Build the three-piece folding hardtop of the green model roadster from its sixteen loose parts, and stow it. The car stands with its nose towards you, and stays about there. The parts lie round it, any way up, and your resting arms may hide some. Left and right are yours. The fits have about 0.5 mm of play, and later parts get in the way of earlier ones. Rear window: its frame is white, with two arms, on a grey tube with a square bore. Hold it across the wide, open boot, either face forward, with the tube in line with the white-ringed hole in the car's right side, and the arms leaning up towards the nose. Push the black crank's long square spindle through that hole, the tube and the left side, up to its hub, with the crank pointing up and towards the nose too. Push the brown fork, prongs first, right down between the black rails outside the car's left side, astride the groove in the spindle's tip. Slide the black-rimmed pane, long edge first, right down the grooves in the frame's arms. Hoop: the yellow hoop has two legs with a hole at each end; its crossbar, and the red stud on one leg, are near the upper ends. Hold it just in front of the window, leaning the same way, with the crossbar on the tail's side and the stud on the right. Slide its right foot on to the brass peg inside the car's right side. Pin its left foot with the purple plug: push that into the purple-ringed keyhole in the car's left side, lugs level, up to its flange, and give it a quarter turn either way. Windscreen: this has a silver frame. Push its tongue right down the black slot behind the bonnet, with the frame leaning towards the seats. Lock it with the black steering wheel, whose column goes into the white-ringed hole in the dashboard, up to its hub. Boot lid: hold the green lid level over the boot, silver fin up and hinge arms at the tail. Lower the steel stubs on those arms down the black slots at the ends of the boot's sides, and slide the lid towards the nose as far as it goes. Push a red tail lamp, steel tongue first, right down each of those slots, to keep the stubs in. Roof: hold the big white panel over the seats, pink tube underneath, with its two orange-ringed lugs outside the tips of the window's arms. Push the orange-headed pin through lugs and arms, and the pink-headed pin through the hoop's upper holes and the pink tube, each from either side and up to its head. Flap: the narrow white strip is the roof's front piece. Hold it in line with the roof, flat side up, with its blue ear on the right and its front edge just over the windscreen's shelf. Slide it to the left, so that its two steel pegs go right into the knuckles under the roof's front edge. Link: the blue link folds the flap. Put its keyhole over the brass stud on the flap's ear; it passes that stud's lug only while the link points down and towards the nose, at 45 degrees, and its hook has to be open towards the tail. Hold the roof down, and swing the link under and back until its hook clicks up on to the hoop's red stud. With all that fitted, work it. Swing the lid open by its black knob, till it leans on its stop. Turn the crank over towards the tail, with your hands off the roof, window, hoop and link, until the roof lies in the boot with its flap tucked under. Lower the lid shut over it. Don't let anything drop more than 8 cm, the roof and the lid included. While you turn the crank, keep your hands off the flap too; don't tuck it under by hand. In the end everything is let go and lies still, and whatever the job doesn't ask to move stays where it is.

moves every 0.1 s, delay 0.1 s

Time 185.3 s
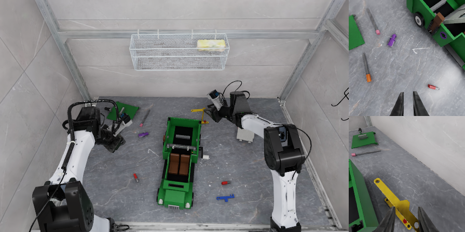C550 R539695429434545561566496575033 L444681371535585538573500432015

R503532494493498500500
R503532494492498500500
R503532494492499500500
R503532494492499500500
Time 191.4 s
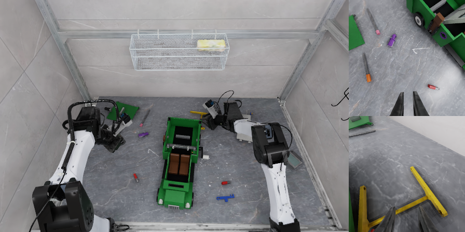C550 R536718431432551553565508576033 L444681371535585538573500432015

R496496505503500501500
R497496505503500501500
R497496506503500501500
R497496505503500501500
R497496505503500501500
R497496505503500501500
R497496505503500501500
R497496506503500501500
R497497505503500501500
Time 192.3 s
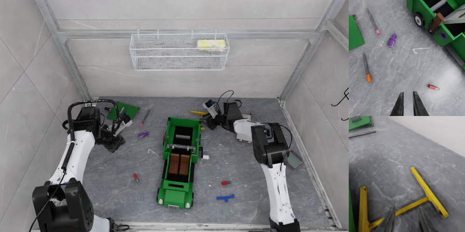C550 R536718431432550553565508576033 L444681371535585538573500432015

R497498504
R498498503
R498499502
R498499502
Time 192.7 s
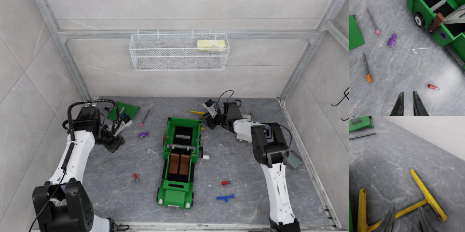C550 R536718432431549554565507576033 L444681371535585538573500432015

R499499502
R499499502
R499499502
R499499502
R499499502
R499499502
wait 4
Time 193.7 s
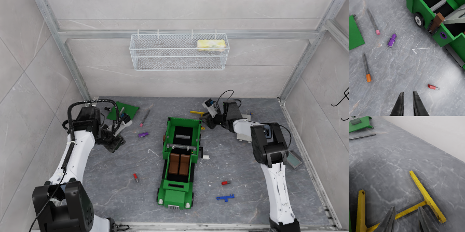C550 R535717433431548554565507576033 L444681371535585538573500432015

R499500500500500500468
R500500500500500500468
R500501500500500500488
hold
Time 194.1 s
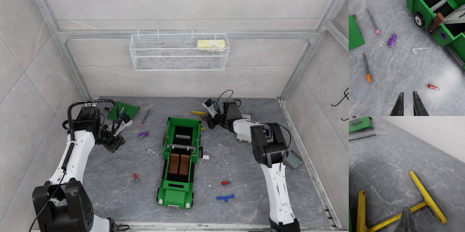C550 R535717433431548554564507576000 L444681371535585538573500432015

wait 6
R500500500500500500532
R500500500500500500532
R500500499500500500521
hold
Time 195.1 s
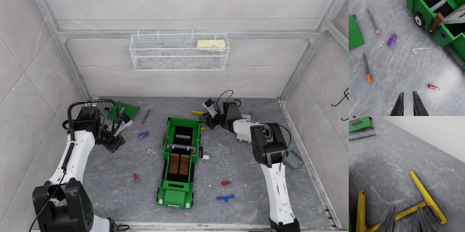C550 R535717433431548554564507576032 L444681371535585538573500432015

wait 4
R500490499
R500481499
R501471499
R501460499
R511451495
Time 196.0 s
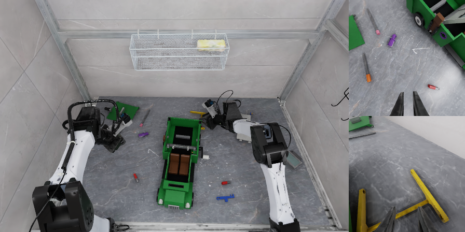C550 R535718431431551552564509576032 L444681371535585538573500432015

R521443491504500500500
R520450492504500500500
R516466493
R512483496
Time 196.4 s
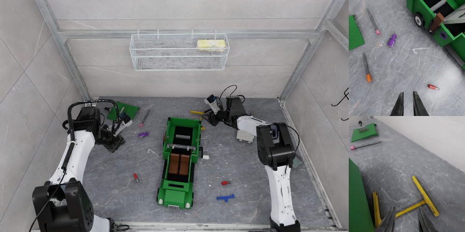C550 R538705430431548554564507576032 L444681371535585538573500432015

R508494494
R506493495
R506491496
R506490496
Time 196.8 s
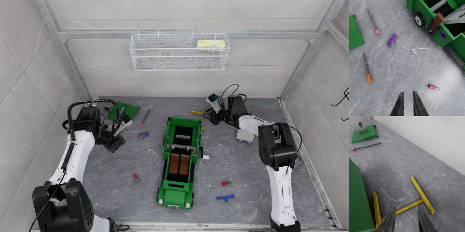C550 R538706430431549554564508576032 L444681371535585538573500432015

R506490497
R506490497
R506490497
R506490497
R506490497
R506489497
R506489498
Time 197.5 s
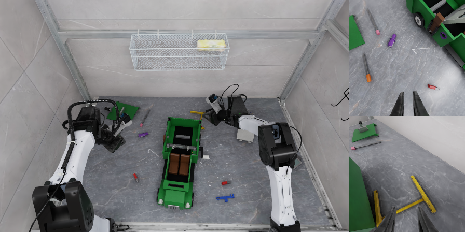C550 R538707429431549553564508576032 L444681371535585538573500432015

R506488498
R506488498
R505488498
R506488499
R506487499
R506487499
R505487499
R505487499
R506487499
R506487499
R505487499
R513478509501495496507
R520469519500490491507
R521475523500490490500
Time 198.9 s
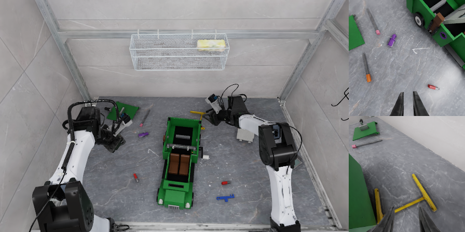C550 R539701432430550551561505579038 L444681371535585538573500432014

R520502513497491491500
R514538495489492492500
R509552491486493493500
R506542492489495494500
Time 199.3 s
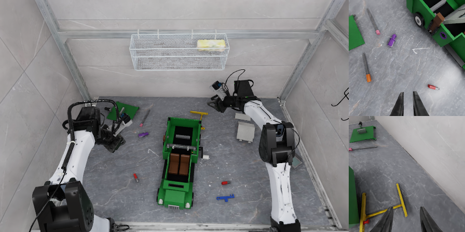C550 R544699439431554547556499583038 L444680371535585538573500432014

R505523496494495496500
R506510500497496497500
R507507503499496497500
R508513501497497497500
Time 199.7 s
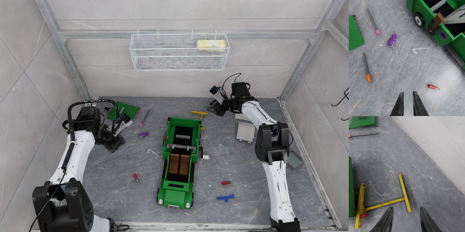C550 R544702439431558544553499585038 L444680371535585538573500432014

R508517498496498498500
R507517496495498499500
R506513496496499499500
R505509497497499500500
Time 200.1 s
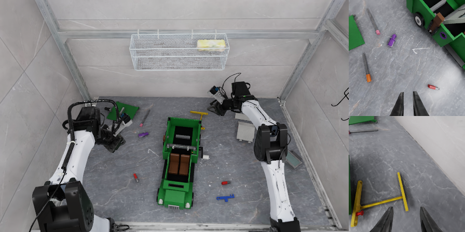C550 R545705439431560542552500586038 L444680371535585538573500432014

R505507498
R505507498
R505507498
R505507498
R505507499
R505507498
R505506499
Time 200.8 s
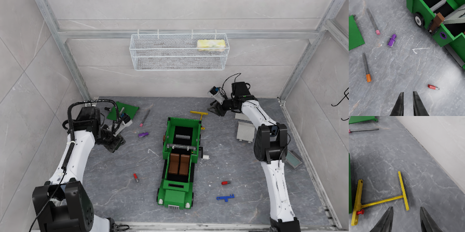C550 R546705439431560541551500586038 L444680371535585538573500432014

R504505499
R503505499
R502505499
R502505499
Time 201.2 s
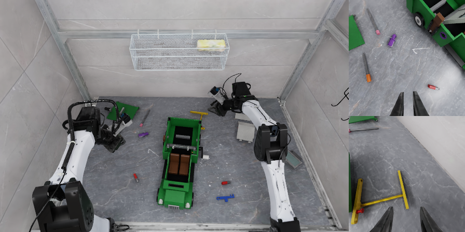C550 R546705439431560541551500586038 L444680371535585538573500432014

R502506499
R502506499
R502506499
R502506499
R502506499
R502505499
R502503500
hold
R501498500
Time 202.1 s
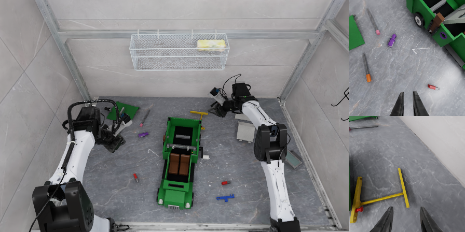C550 R547707439431561540551502586038 L444680371535585538573500432014

R500498500
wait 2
R496506501
R491515502
R489522503501499500500
R488526504
